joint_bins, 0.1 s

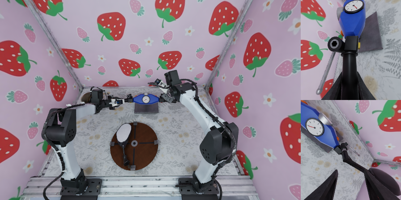R joints 20 102 98 -46 12 -36, 463 -178 239, 64 1 -76, 60 -62 50, 60. L joints -4 119 74 8 41 77, 515 156 102, 55 -70 -46, -72 -11 -68, 29. Camera -51 -57 802, 63 0 -77, -1 -100 0

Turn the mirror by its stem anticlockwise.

127 127 127 129 126 158 161 128 128 128 128 128 128 0
